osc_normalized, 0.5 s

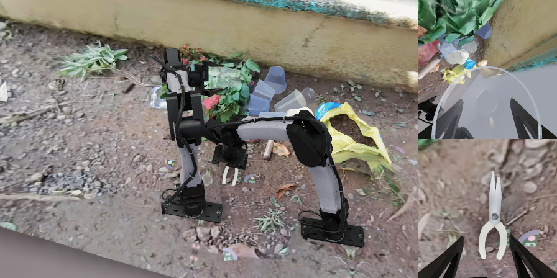R 182 133 34, 18 2 -98, -3 -100 -2, 73. L 395 204 258, 48 -85 -20, 56 12 82, 76. Camera -579 71 1094, 63 11 -77, 18 -98 0

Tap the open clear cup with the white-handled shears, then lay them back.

[-0.003, 0.004, -0.026, -0.005, 0.001, -0.001, -0.48, 0.000, 0.000, 0.000, 0.000, 0.000, 0.000, -0.61]
